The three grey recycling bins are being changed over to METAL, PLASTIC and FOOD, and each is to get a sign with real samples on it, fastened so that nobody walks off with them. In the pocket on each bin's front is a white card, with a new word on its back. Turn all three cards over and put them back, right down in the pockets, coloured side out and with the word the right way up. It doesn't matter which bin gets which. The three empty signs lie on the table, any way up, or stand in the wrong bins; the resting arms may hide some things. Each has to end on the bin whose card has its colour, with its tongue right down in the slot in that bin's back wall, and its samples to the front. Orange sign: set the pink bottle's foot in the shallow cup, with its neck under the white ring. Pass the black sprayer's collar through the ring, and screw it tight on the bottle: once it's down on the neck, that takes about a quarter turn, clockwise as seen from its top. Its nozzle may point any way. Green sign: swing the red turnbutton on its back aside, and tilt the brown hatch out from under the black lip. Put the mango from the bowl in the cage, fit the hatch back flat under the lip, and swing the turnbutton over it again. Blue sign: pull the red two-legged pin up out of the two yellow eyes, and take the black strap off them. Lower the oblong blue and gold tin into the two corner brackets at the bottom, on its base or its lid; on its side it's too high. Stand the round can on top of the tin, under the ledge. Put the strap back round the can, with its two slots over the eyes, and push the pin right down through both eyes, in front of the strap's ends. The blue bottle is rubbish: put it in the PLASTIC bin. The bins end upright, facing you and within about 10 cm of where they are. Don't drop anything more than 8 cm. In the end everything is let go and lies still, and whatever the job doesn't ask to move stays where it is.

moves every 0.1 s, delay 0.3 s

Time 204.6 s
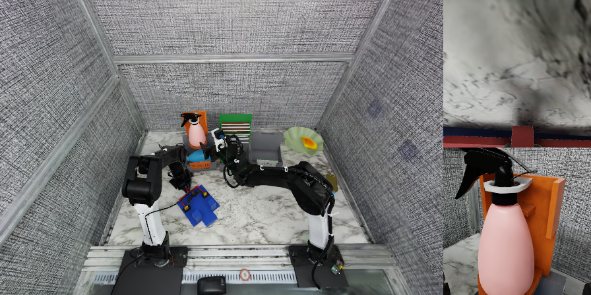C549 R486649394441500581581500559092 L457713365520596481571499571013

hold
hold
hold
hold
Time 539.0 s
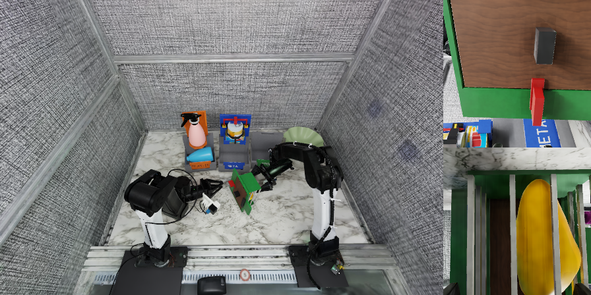C549 R537694363415539464537496407079 L505691357591514540488599492028

hold
hold
hold
R498502499
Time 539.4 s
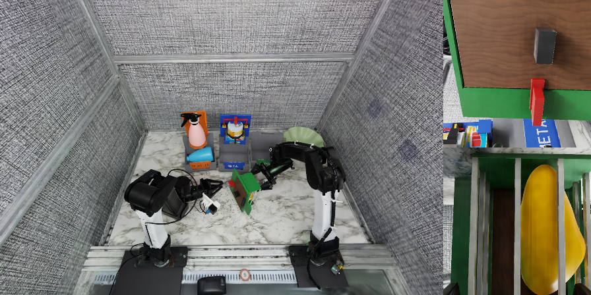C549 R536692363414538465537498407079 L505691357591514540488599492028

R497502498
R497502498
hold
hold
R500498501
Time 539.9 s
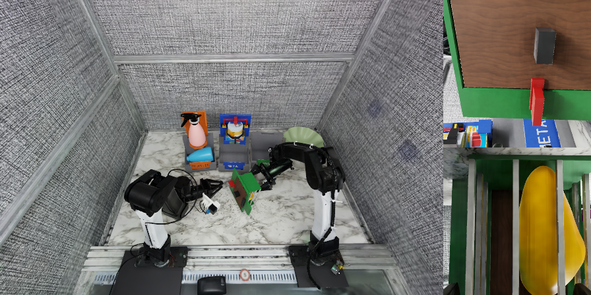C549 R536693362415538465537497407079 L505691357591514540488599492028

hold
R501499501500500501460
R500500500500500500460
R501500500500500500460
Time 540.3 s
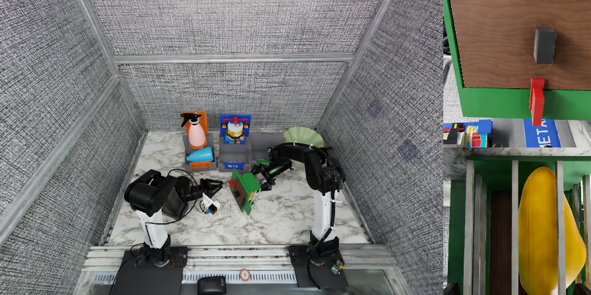C549 R535693363414538465537497407071 L505691357591514540488599492028

R501500500500500500460
R501500500500500500460
hold
hold
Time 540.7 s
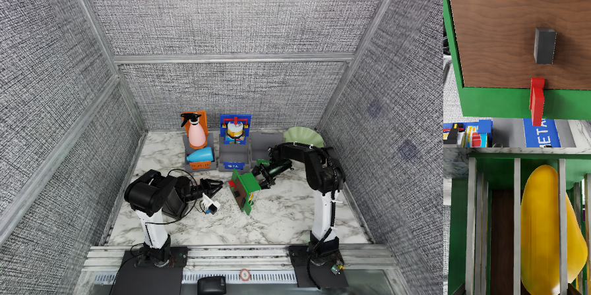C549 R535693363414538465537498407062 L505691357591514540488599492028

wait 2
R500494500
R500487500
R500480500
R500474500
R500470501
R501469501501501500490
R503470500502502499490
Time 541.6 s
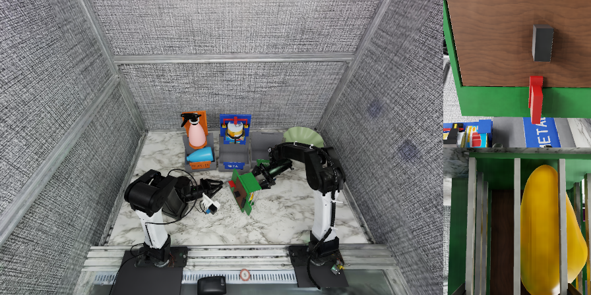C549 R536691362415538465537496407062 L505691357591514540488599492028

R505472500502503498490
R509474502504507495490
R514477503506510493490
R517481504508512490490
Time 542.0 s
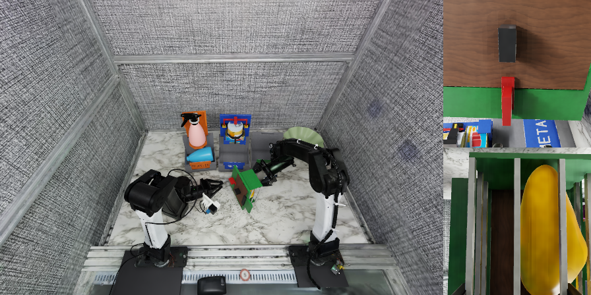C549 R536683362415540466537500407062 L505691357591514540488599492028

R518484506509513489490
R518487508510514489490
R519490509510514488490
R520490511511515488490
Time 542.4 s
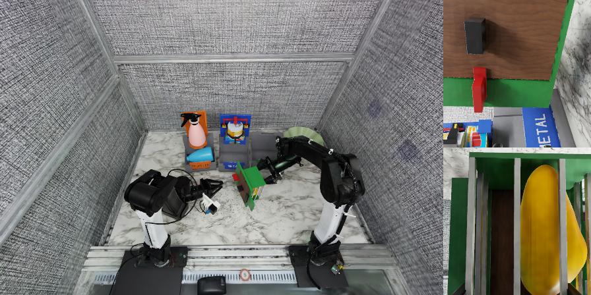C549 R541676361416549477529505404062 L505691357591514540488599492028

R520489512512515488490
R520488513513515488490
R521488513513515488490
R521488514513515488490
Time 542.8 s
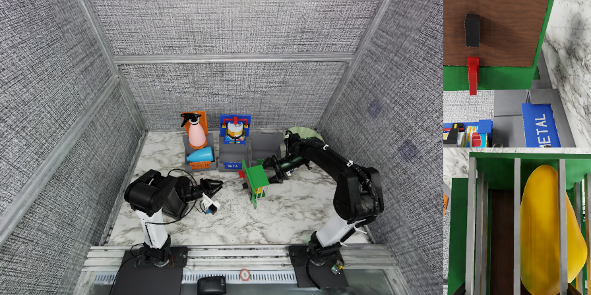C549 R548671360421561495517513402062 L505691357591514540488599492028

R522488515514516488490
R522487516514516488490 L506499506
R522486517515516488490 L511497512500498501500
R523484518516516488490 L516496518500497501500
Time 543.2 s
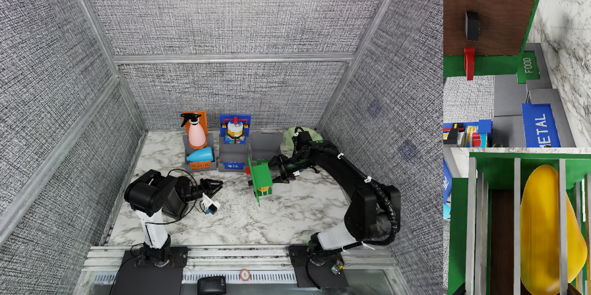C549 R554666360429570510507521402062 L505691357591514540488599492028

R523484518516516488490 L519497520499497502500
R523483519517516487490 L519499520497496502500
R524482520517516487490 L519501521496496503500
R524482521518516487490 L518501521496495503500
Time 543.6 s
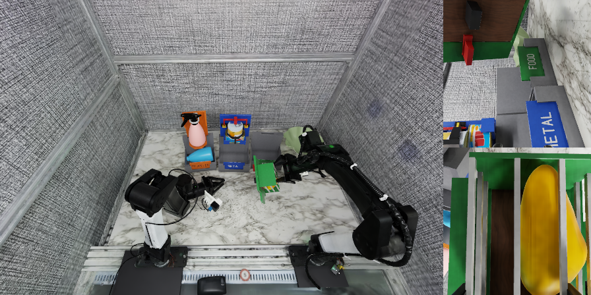C549 R559663359439575524499529404062 L508689361590514542488599494028

R523481521519516487490 L518502521496495503500
R523479521519516487490 L518503521495495503500
R524477522520517487490 L519504521495495503500
R524475525521517488490 L519505521495495503500
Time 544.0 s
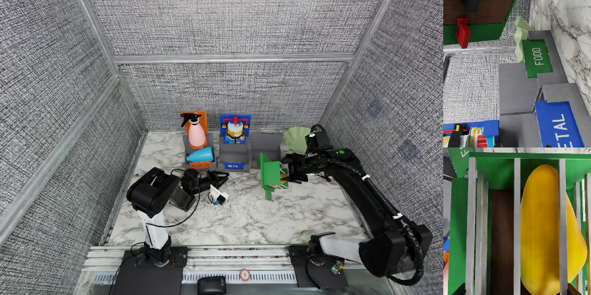C549 R566659359452579538492539409062 L513687368588515546486599494028

R524474526522517488490 L519508520494496503500
R522473529522518488490 L513511514494497503500
R520471532523518488490 L508512507494498502500
R517470536524519488490 L505512502495499502500
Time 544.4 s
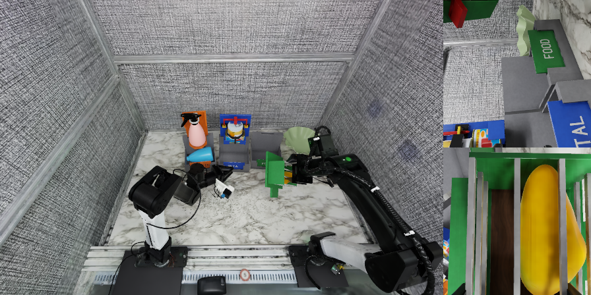C549 R572656358467579551487550414062 L519684374585516550485599494028

R516469539525519489490 L505511500496500501500
R513467542526520490490 L506510500496500501500
R512465545527521490490 L506509500496501501500
R508465549527521491490 L505506500
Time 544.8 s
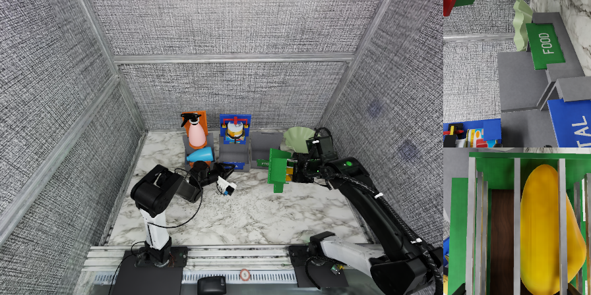C549 R575653361484576563486562422062 L519686376584518551484598492028

R506466552527521491490 L503502501
R503465555528522492490
R501462556530522493490
R498459557531522494490
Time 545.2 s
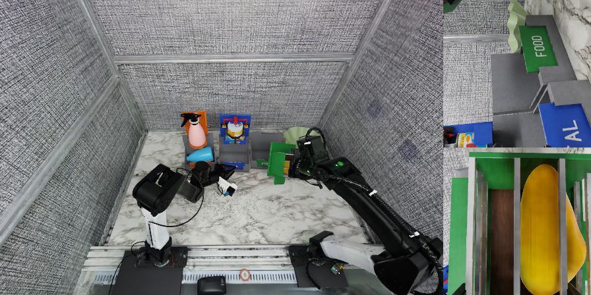C549 R574651369500569573487572432062 L520687376584520550483598489028

R497455558533522494490
R495452558533522495490
R494447558535522496490
R494445556535522497490
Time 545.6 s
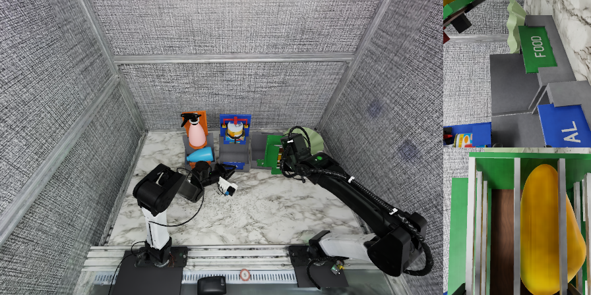C549 R572652379514560579489580441062 L520688376584520550483598488028

R494445554535522497490
R494447551534522496490
R494448548534522495490
R496450542532520496490
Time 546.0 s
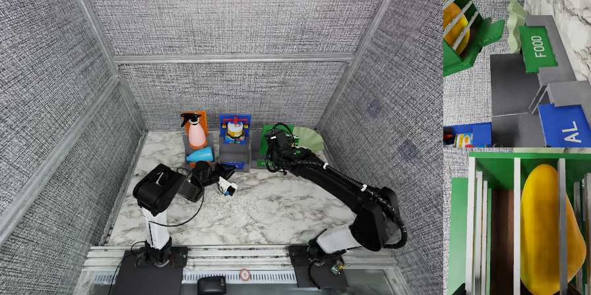C549 R566649394530543585491590458062 L520688376584520550483598488028

R498451536530519497490
R499451529528518499490
R499453525526517499490
R500457521524516500490
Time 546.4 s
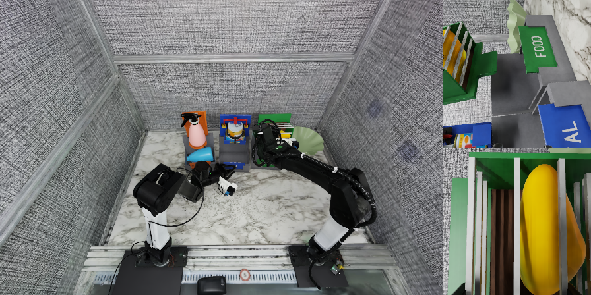C549 R562647406541526588496596473062 L520688376584520550483598488028

R500462518522515501490
R501468514520514502490
R502471511519513502490
R504477505517511503490
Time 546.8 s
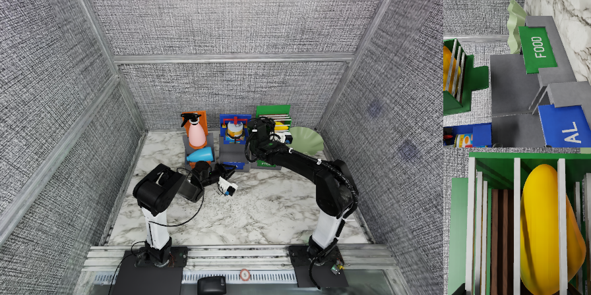C549 R560643413547515587499599484062 L520688376584520550483598488028

R504481502515510504490
R505485500514508505490
R505490499512508505490
R505496498511507505490
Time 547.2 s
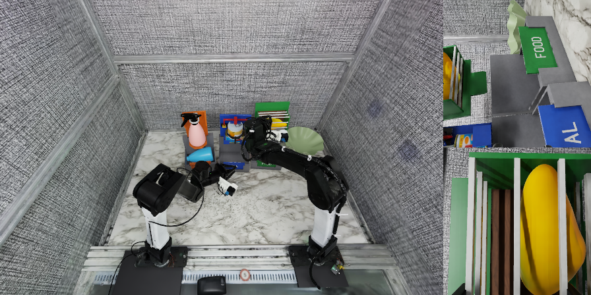C549 R559643416551508586502599490062 L521688376584520550483598488028

R505500498509507504490
R505500498509507504490
R504498499509507504490
R504498499510507505490
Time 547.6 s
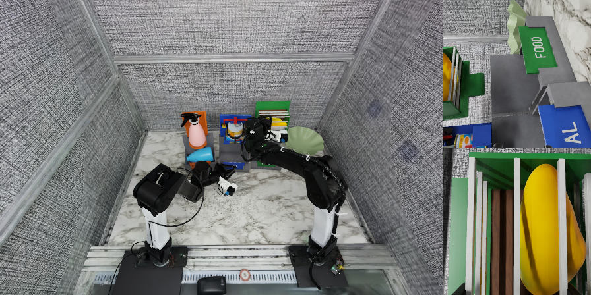C549 R559643416551506586501600492062 L521688376584520550483598488028

R505498498510507505490
R505496498509507504490
R505493498509507504490
R504493498508507504490
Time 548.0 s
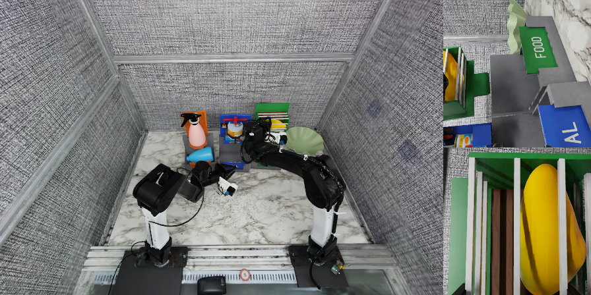C549 R559646416552506585501600493062 L521688376584520550483598488028

R504493498508507504490
R504493498508507504490
R504493498508507504490
R504492498508506504490
R503491498507504504490
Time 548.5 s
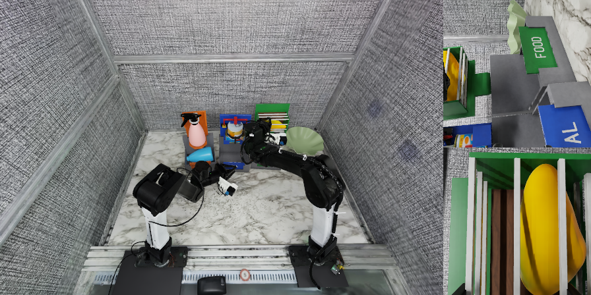C549 R559646416553505585500600494062 L521688376584520550483598488028

R502490499506502503490
R500491500505501503490
R499493500503500502490
R499496501
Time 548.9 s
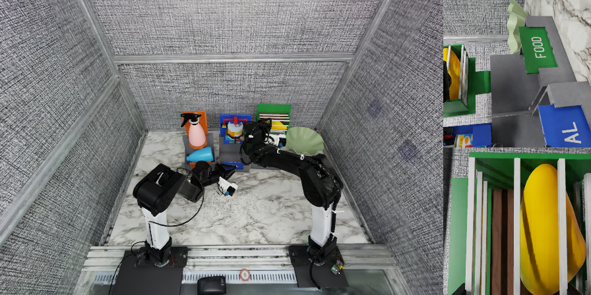C549 R560646415557502582498600498062 L521688376584520550483598488028

R499498501
R499498501
R499498501
R499500501
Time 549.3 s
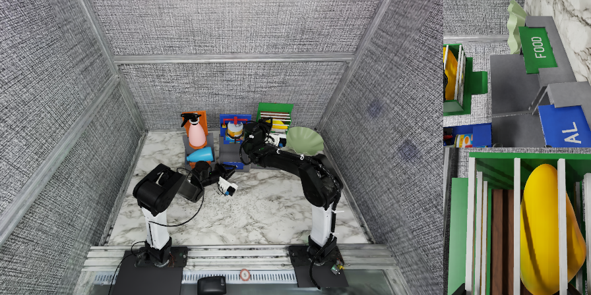C549 R560645415557501582497600501062 L521688376584520550483598488028

R499502500
R499504499
R499506499
R499508499
R499511499
R499514499
R499517499
R499519500497498498490
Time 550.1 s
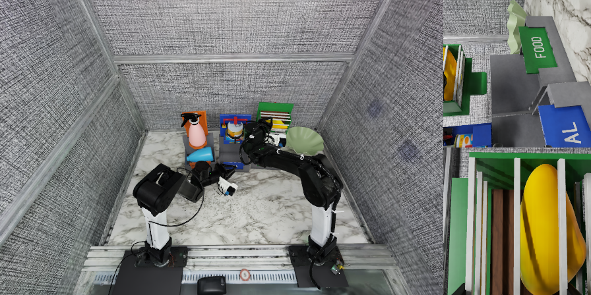C549 R560644415557500582496600503062 L521688376584520550483598488028

R499520501496498497490
R498519501496498497490
R498519502495498497490
R498520501495498497490
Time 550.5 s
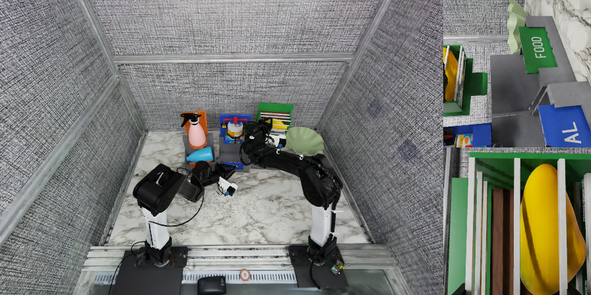C549 R560646415557500582496600503062 L521688376584520550483598488028

R498521501495498497490
R499521501496498497490
R499522500496498497490
R499523500496498498490
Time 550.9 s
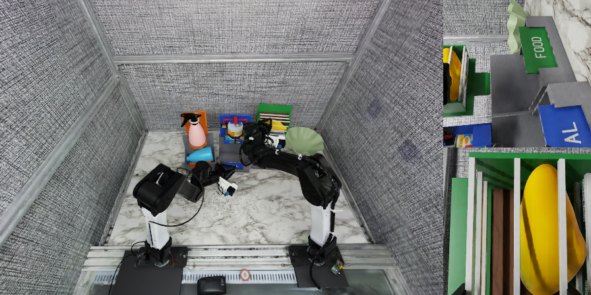C549 R560648415557501582496600502062 L521688376584520550483598488028

R499523501496498497490
R499526501496498497490
R498529501495498497490
R499529501494498497490
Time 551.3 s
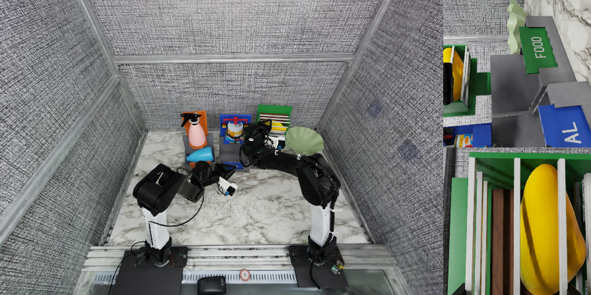C549 R560648415557500582496600503062 L521688376584520550483598488028

R499532502494498497490
R499535502493497496490
R499535503493497496490
R498535503492497496490
